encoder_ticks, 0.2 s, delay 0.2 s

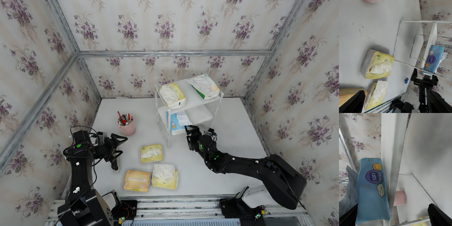R joints 43 84 32 37 17 89, 337 -59 157, 88 40 -25, -19 -19 -96, 93. L joints 27 65 47 -54 54 -24, 249 280 171, 54 -64 -55, 37 -41 83, 86. Camera -126 58 874, 64 -2 -77, -2 -100 1
2535,3007,2410,2464,2245,3065,93,2356,2787,2583,1432,2661,1779,86

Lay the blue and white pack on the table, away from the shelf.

2539,2959,2472,2310,2235,3118,56,2356,2787,2583,1432,2661,1779,86
